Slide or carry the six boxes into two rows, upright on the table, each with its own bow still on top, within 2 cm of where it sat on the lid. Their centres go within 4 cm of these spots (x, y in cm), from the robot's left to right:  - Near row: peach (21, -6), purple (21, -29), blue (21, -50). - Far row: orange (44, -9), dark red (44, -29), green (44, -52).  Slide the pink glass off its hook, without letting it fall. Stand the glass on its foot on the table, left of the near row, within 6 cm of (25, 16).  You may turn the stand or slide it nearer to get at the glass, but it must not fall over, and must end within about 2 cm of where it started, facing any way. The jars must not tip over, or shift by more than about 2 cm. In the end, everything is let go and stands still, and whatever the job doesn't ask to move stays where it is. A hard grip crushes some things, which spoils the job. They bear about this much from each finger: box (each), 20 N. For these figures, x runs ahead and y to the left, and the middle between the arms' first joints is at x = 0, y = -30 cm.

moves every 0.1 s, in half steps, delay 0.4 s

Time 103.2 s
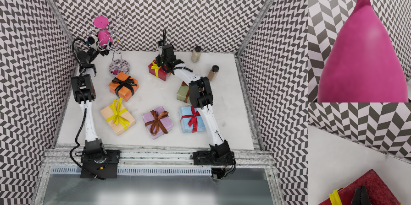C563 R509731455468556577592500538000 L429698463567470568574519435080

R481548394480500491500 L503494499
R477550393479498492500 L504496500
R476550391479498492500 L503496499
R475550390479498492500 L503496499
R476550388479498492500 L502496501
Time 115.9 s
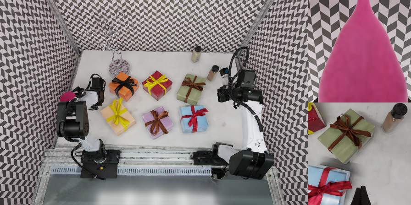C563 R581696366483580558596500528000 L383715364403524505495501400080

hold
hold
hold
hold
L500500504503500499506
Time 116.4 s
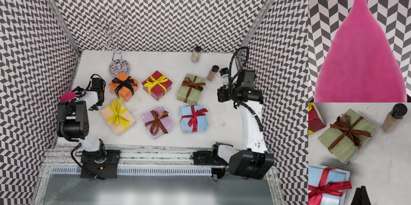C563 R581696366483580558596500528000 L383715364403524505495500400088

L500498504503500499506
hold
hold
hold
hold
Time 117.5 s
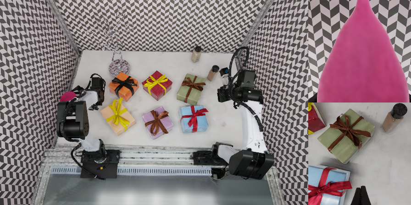C563 R581696366483580558596500528000 L383715365403525506494500400093

L539408488495518501500
L539408488492520502500
L524438486491512504500
L512470484489506503500
L502492485489502503500
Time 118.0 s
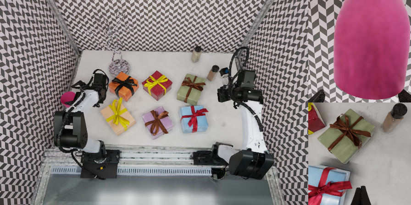C563 R581696366483580558596500528000 L390701366405525516484504401093

L500498488492502502500
L501496494
L501496494
L500496496
L500498496
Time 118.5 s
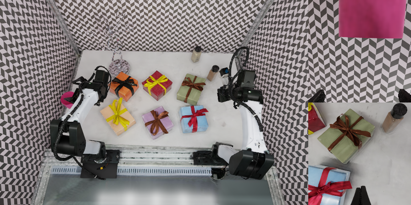C563 R581696366483580558596500528000 L394692365406525522478502402093

hold
hold
L501504498
L501504498
hold
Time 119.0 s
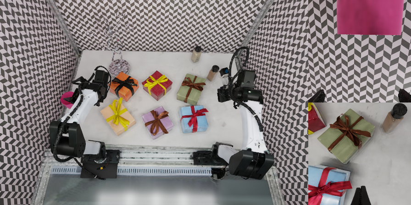C563 R581696366483580558596500528000 L394691365406525522477502403093

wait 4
R500500500500500500540
R500500500500500500540
R500500500500500500540
R500500500500500500540
R500500500500500500540
R500500500500500500528
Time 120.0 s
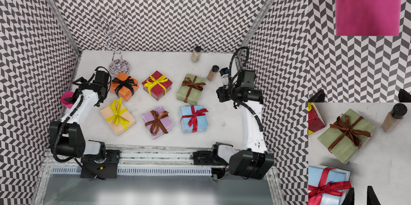C563 R581696366483580558596500528028 L394691364406525522477500403093

R500500500500500500512
hold
hold
hold
hold
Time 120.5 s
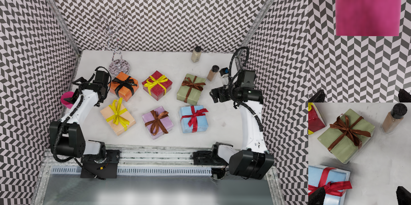C563 R581696366483580558596500528091 L394691364406525522477501403093

hold
hold
hold
hold
hold
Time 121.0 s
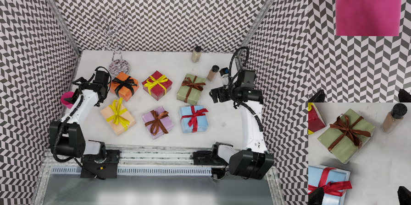C563 R581696366483580558596500528093 L394691364406525522477501403093

hold
hold
hold
hold
hold
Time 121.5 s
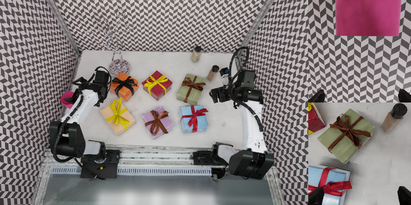C563 R581696366483580558596500528093 L394691364406525522477501403093

hold
hold
hold
hold
hold
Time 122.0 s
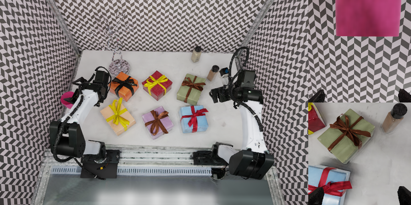C563 R581696366483580558596500528093 L394691364406525522477501403093

done
